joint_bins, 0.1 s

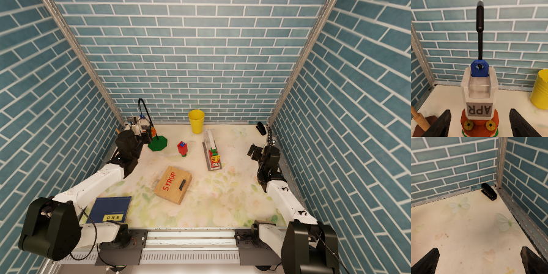R joints -5 68 34 12 10 9, 377 -369 191, 90 -26 -36, -31 -95 -9, 96. L joints -12 80 50 21 -18 -3, 448 258 271, 98 10 -15, 10 -100 0, 68. Camera -58 -60 801, 64 -1 -77, -1 -100 1

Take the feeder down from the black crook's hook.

128 128 128 128 128 128 255 129 133 131 130 129 128 180
